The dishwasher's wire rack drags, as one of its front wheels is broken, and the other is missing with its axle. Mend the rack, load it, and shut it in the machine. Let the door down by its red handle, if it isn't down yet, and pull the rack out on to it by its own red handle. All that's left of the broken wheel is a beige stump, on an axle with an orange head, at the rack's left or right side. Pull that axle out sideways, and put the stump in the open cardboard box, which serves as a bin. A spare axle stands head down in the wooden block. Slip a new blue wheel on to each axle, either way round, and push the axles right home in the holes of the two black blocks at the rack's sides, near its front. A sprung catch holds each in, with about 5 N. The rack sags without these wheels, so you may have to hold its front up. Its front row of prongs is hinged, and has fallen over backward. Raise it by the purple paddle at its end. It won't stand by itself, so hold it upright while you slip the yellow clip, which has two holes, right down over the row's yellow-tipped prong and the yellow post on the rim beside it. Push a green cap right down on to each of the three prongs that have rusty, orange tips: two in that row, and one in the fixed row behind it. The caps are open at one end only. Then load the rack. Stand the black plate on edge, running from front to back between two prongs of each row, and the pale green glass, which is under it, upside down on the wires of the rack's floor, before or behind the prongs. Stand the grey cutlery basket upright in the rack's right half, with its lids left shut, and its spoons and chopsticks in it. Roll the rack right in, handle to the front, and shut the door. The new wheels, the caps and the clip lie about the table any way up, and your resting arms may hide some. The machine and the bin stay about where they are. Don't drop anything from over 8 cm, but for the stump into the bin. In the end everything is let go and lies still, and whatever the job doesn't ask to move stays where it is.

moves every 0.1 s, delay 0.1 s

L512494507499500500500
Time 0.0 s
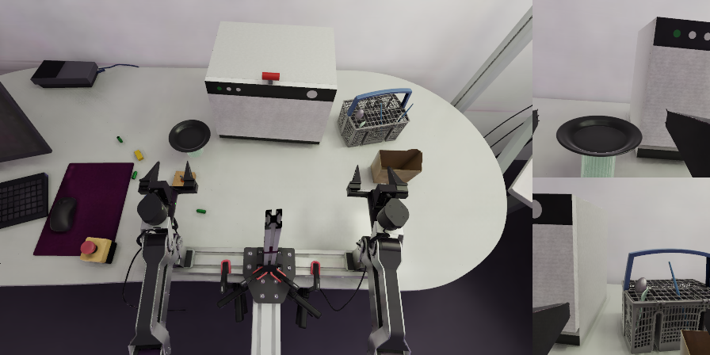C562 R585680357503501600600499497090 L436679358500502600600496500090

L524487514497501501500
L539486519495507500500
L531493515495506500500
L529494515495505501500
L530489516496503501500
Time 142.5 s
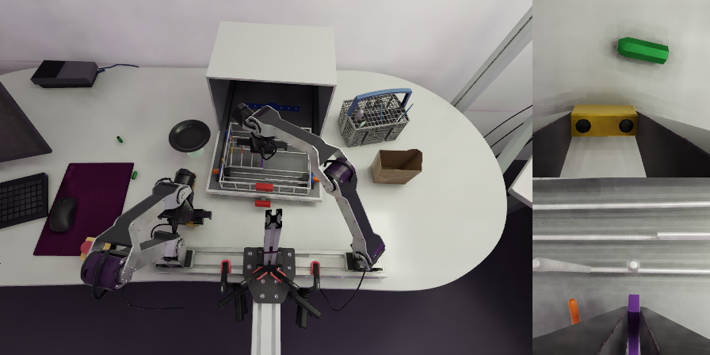C562 R502710385501596526599502490007 L443729328502600501600498498042

L497503492497500501490
L497503492497500502490
L497503492497500502490
L497503492497500501490
L497503492497499501490
L497503492497499502490
L497503492497500502490
L497503492497500501490
L497503492497500501490
R500496497507500500500 L497503492497500501490
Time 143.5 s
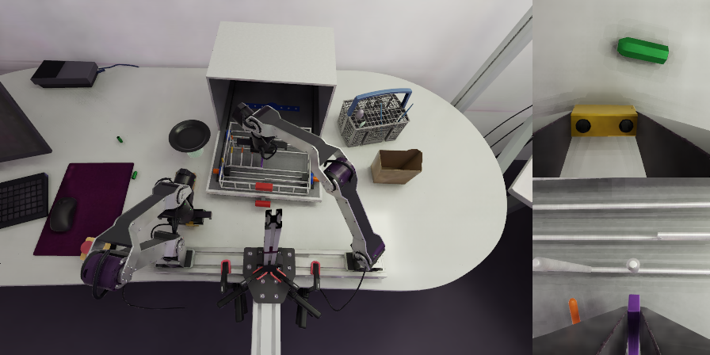C562 R502710385500596527599502490007 L443729328502600501600498499042

R499492494515500499500 L497503492497500502490
R500491488518500498500 L497503492497500502490
R500490484518499498500 L497503492497500501490
R500490485518499498500 L497503493497499501490
R500490485518499498500 L497503493497499501490
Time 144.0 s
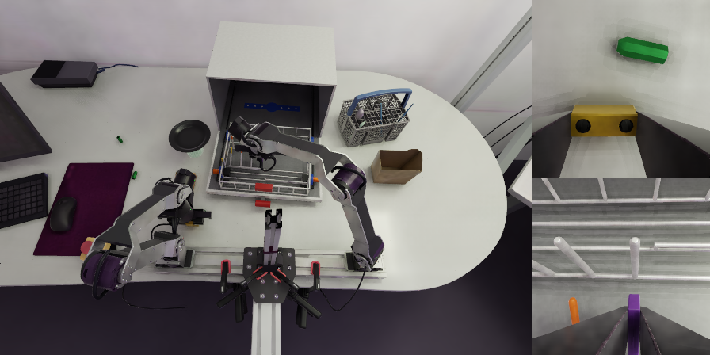C562 R501708384503586551599502490007 L443729328502600501600498498042

R500490485518499499500 L498489493497499502490
R500491484518499499500 L498474493497499502490
R500492485517499499500 L505468507500496500490
R500494486515499499500 L511469521503492498490
R500496488512500499500 L512475520501492498490
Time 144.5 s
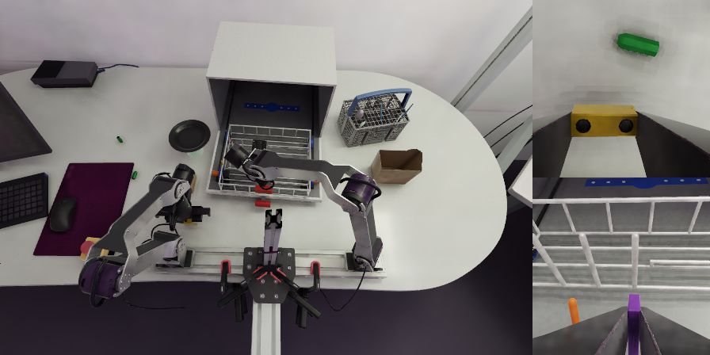C562 R501703379505563577600503491007 L445719330502600501600498505042

R500498488510499499500 L513478519499491497490
R500498489511499499500 L516479521499490497490
R500499489511499498500 L517478523499489497490
R500500491507499498500 L511486514499493499490
R500500493507499498500 L510486514499493499490
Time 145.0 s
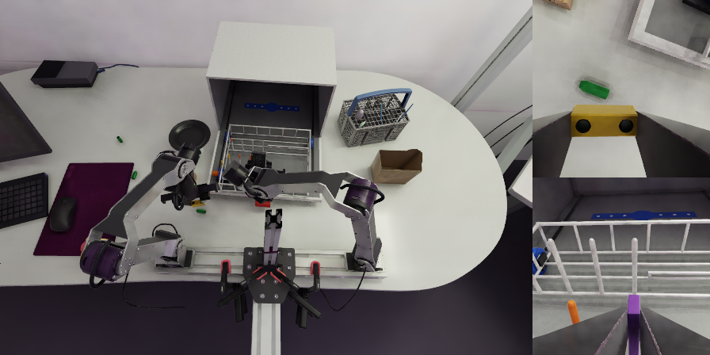C562 R501702376506548587600504491008 L451710340508600504598492520042

R500500493509499498500 L513483517498491498490
R500501492511499498500 L517479524499489497490
R500500495508500499500 L511486516499493498490
R500500497503500499500 L511487515499493499490
L514485518498490500490
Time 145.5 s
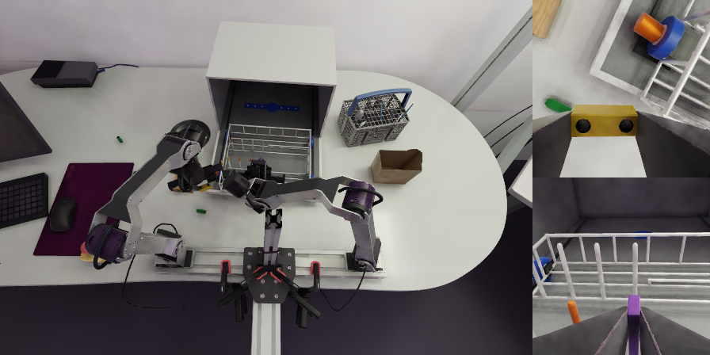C562 R501701374506536593600504492007 L457701350512599507593487535042

L517482524498489499490
L518485527497489502490
L517490526496490504490
L515494523496492505490
L509498513496495504490
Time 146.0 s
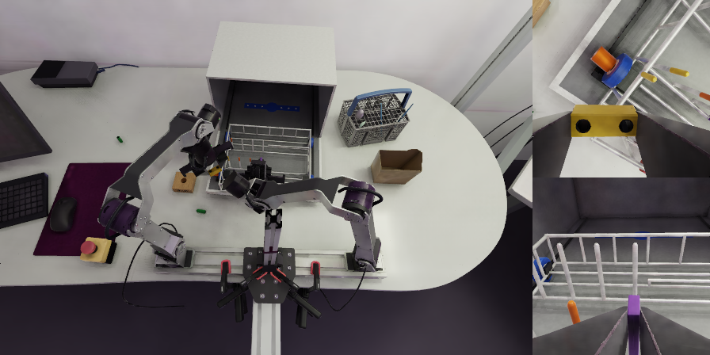C562 R501701374506536593600504492007 L465694362511599507584487552042

L507499510496496505490
L506500509495495506490
L506500510496496505490
L505501507496496504490
L503501505496497504490
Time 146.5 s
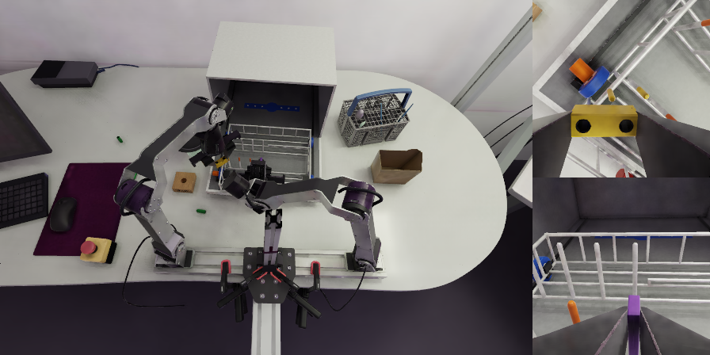C562 R501701374506536593600503492007 L469692369505600504580494560042

L502501504497498504490
L502501504497497504490
L502501503497497504490
L502501504497497504490
L501502501497498503490
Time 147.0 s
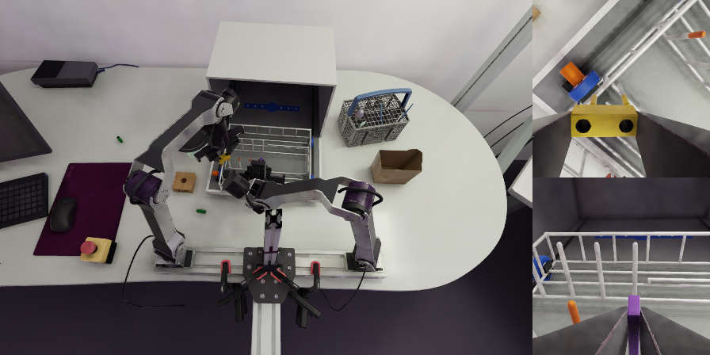C562 R501701374506536593600503492007 L471692372502600502578498563042

L500502499
L498502497
L498502496
L497502496
L497502496
L497502496
L497502496
L497502496
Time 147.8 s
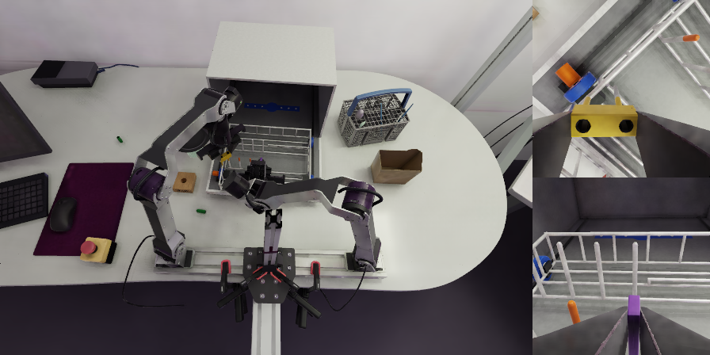C562 R501701374506536593600503492007 L472692373501600501577499564042

L498501497
L499501498
hold
hold
L499503500502500500490
L499506502503500499490
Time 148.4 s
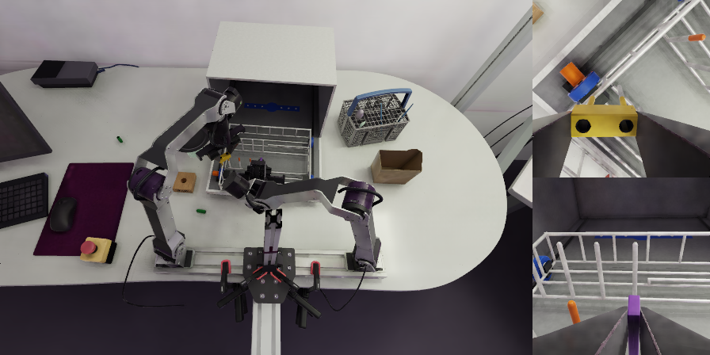C562 R501701374506536593600503492007 L471692372500600500577500564042

L499506501
L499505500
L499507499
L499508499
L499505499
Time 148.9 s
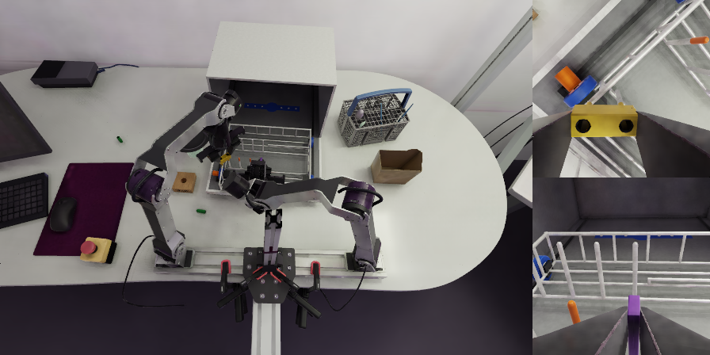C562 R501701374506536593600503492007 L471695373500600503577498564042

L499502499
hold
hold
R500500501500500500490 L500506499
L500511499
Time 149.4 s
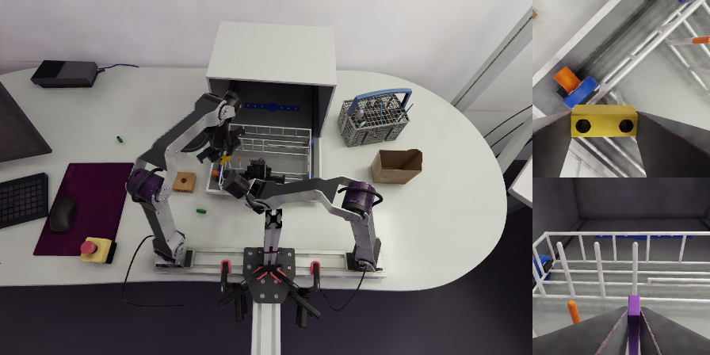C562 R501701374506536593600503492007 L471696373500600503577498564042

L499514499
L499514499
R500500500500500500524 L499509499500501501514
R500500500500500501524 L500505498500501501513
R500500501500500501518 L500503497499500500511
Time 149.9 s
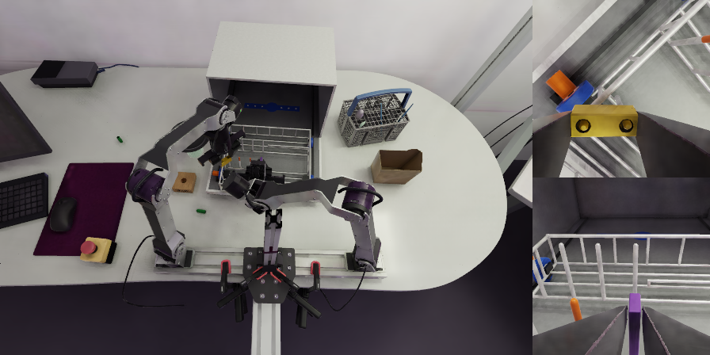C562 R500701373506536593600503493020 L471700373501600504577497564047

R502500502
R502500502
R502500502
R502500502
R502500502 L500490500
R502500502 L500482500
R502500502 L501479502
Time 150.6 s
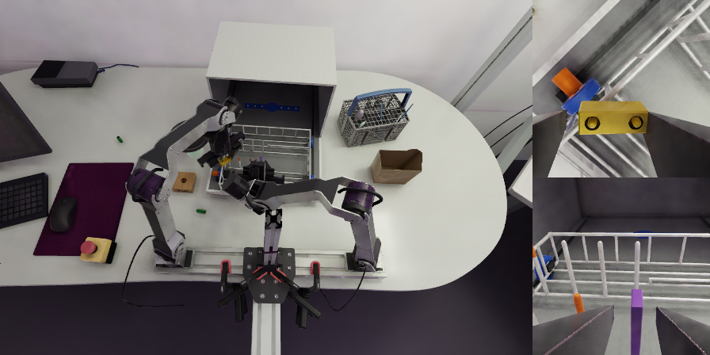C562 R500701373506536593600502493029 L470699372499600502577500564053

R502500502 L501485503
R501500502 L501488502
L500488501
L500488501
L501489502
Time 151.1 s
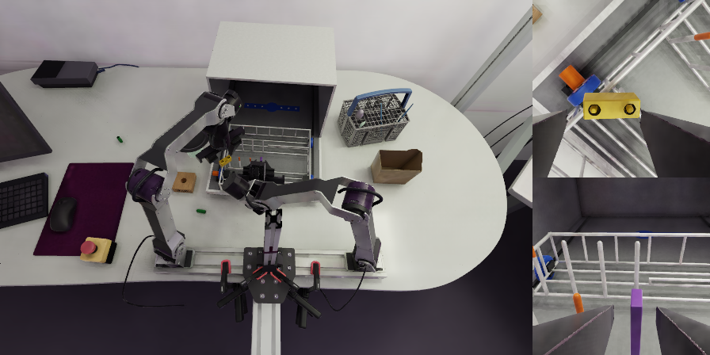C562 R500701373505536593600502493029 L471694372500600502577499564053

L501490501
L501490501
L500490501
L500492501
L500495501
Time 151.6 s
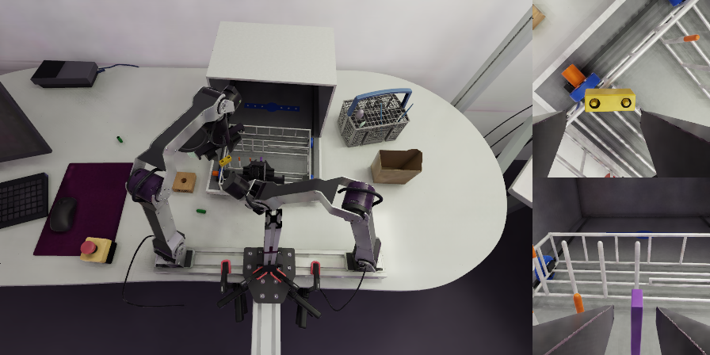C562 R500701373505536593600503493029 L471690372500600502577499564053

L500497501
L501498501
hold
hold
hold
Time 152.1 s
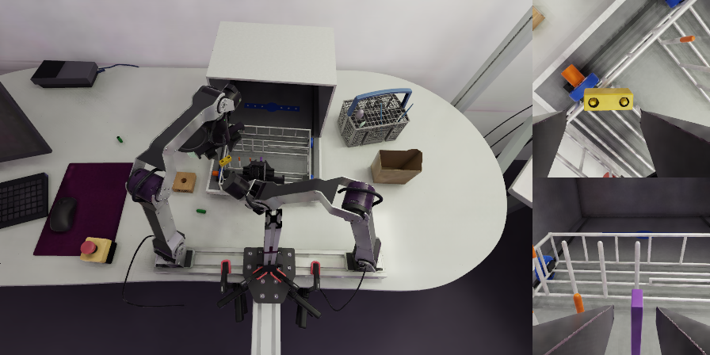C562 R500701373505536593600503493029 L471689373500600502577499564053

hold
hold
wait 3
R501494488 L491504491497495495500
R501487477 L483508481494489490500
R515485481 L477510478493487489500
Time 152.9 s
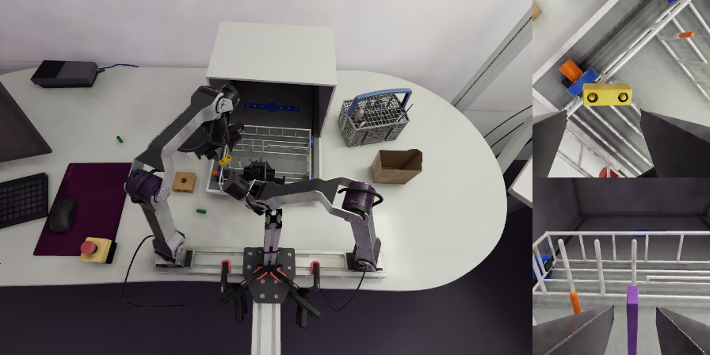C562 R501701371506536593600502492029 L470689371505600500575496566053

R528485491 L478510480494487490500
R534489499 L483508484495490492500
R535492501 L484509485496491493500
R537493502 L485510485496491492500
R541492503 L483511484495490492500
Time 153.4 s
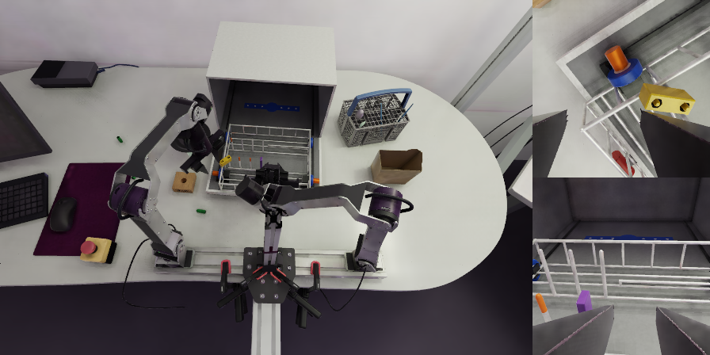C562 R512696367505536593600502494029 L462693362521598492561493579053

R529494502 L488507489497493495500
R528495502 L488509490497493495480
R532494503 L488512488497492492480
R541493503 L484516484495490492489
R528494502 L489511488496493495500
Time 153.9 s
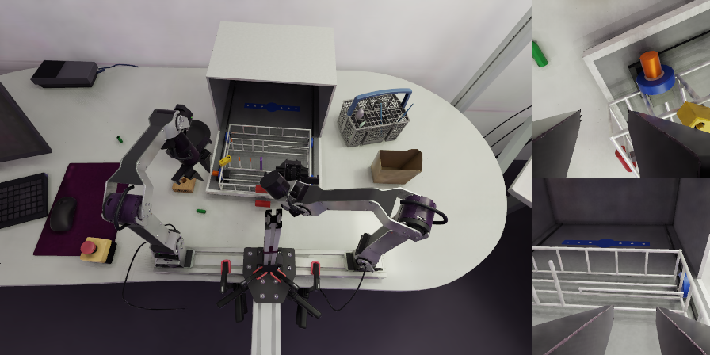C562 R527693369505536593600502494029 L456698357533594489550492587035

R528494502 L489512489496494495500
R533494502 L488516488496493493500
R542492503 L484520484495490492500
R528494502 L489514488496493494500
R528494502 L490515488496493494500
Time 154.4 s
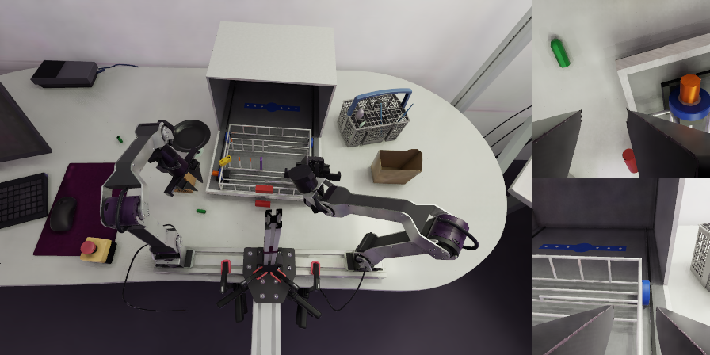C562 R544690371506536593600503492029 L449705350545588487537495593034

R532494502 L489518487496492493500
R539493503 L486522484495490493500
R528493501 L490517488496492494500
R524495501 L492514490496494495500
R521496501 L492512492497495495500
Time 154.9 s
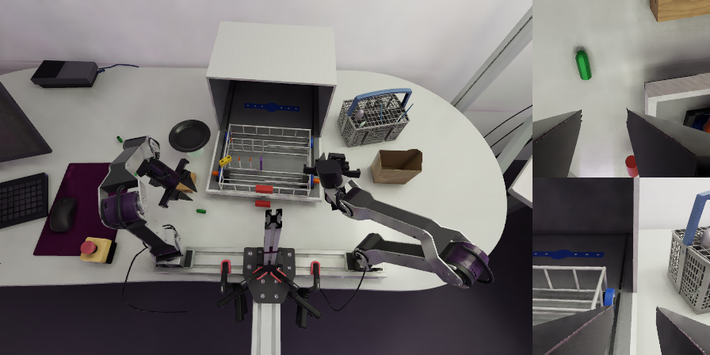C562 R555688372504536593600503494029 L445711346555583489527496596034

R522497501 L493512492497495496500
R517497500 L494511493497495496500
R514499500 L496509494498497497500
R511499500 L496507495498497497500
R510500500 L497506496499497498500
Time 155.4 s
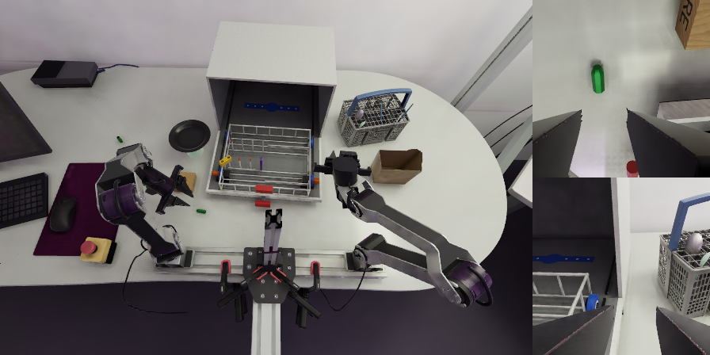C562 R563686373505536593600504493029 L442716343560580489521498598034

R510500500 L497506496499497498500
R510500500 L498506496499498498500
R510500499 L498506496499498498500
R506500499 L498504497
R503501499 L499503498
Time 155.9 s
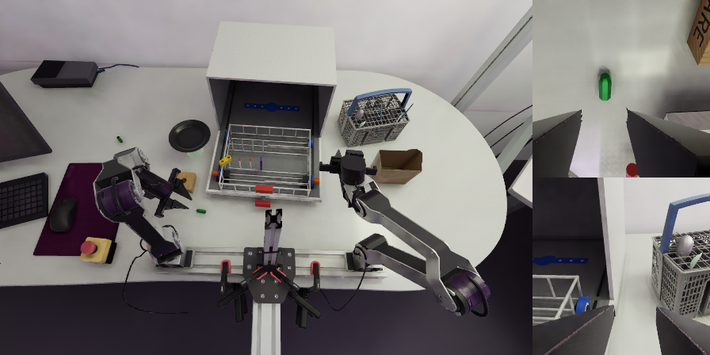C562 R566685373505536593600504493029 L441717341561578489518499598034

R501501499
R501501499
R501501499
hold
hold
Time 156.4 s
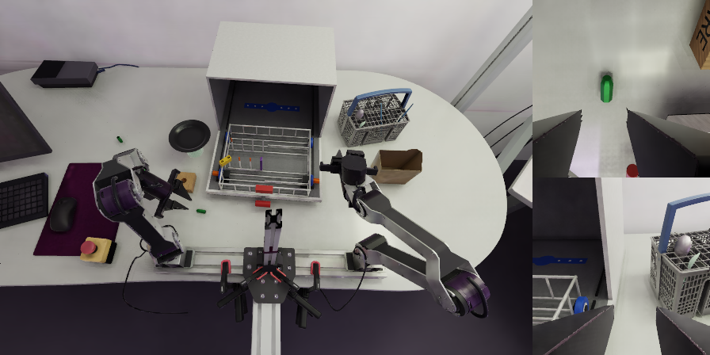C562 R566685373505536593600504493029 L440718341562578490518499598034

hold
hold
hold
L505510500
L511521500500501499500
L513524497
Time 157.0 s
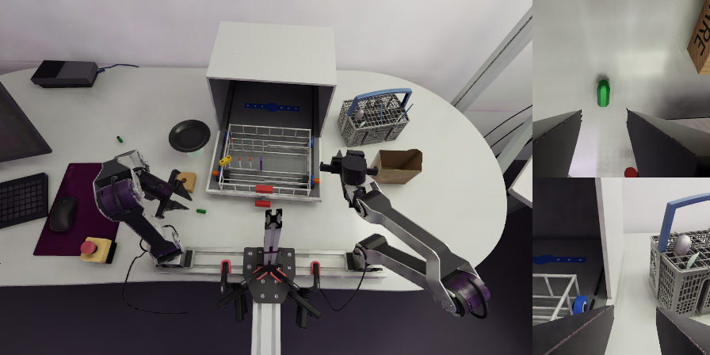C562 R566685373505536593600503493029 L441720342562578492517497599034

L514522495
L511518495
L510515496
L507508497
L504503498
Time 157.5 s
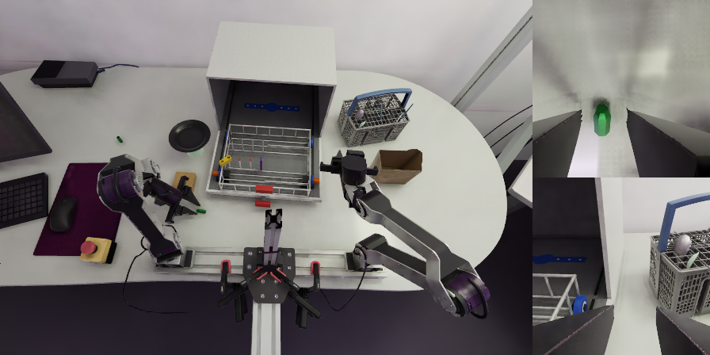C562 R566686373505536593600503493029 L446729341563577490517498598034

L501501499499500500466
L501500500500500500466
L501500500500500500479
L501500500500500500490
L500500500500500500490
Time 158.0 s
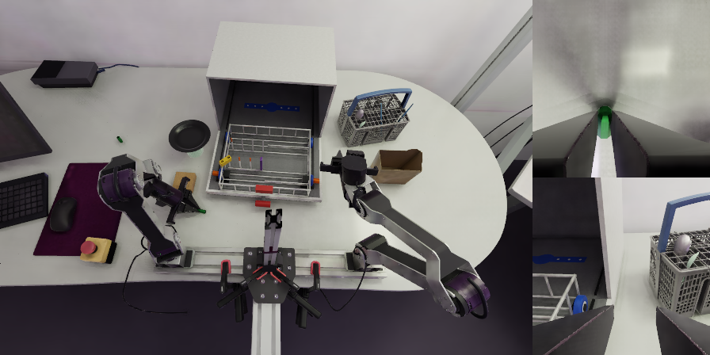C562 R566686373505536593600503493029 L446730341563577490518498598011

L500500499500500500490
L501487500500501501490
L501474501501502501490
L501472506506505502490
L500476512511508503490
L502483513513512504490
L503488513515513504490
